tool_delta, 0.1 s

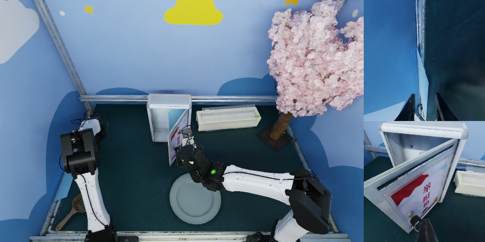R 17 686 452, -27 39 88, 96 0 29, 0. L -476 863 500, -66 73 -21, 74 67 2, 27. Camera 895, 1 76 64, 100 -1 0

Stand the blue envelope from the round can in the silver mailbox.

R500500500 L499501501499500500499
